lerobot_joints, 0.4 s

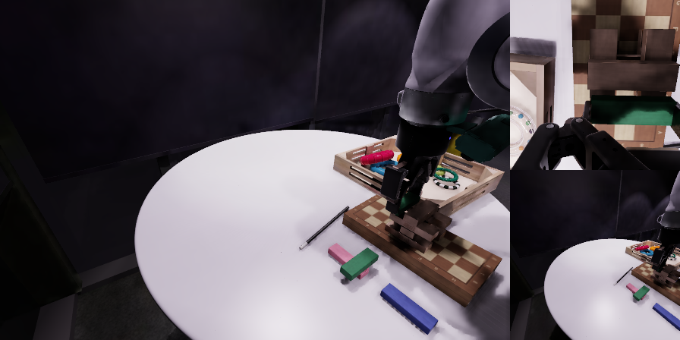R joints 21 3 -5 -138 -2 139 14, 471 136 84, -1 0 -100, -10 99 0, 74. Camera 257 557 387, 78 -38 -49, -46 -89 -4
{"j1.pos": 20.7, "j2.pos": 2.6, "j3.pos": -4.7, "j4.pos": -137.7, "j5.pos": -2.0, "j6.pos": 138.8, "j7.pos": 14.1, "grip.pos": 84}

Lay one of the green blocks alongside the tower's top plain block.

{"j1.pos": 20.8, "j2.pos": 1.2, "j3.pos": -4.7, "j4.pos": -139.6, "j5.pos": -2.2, "j6.pos": 139.9, "j7.pos": 14.3, "grip.pos": 55}
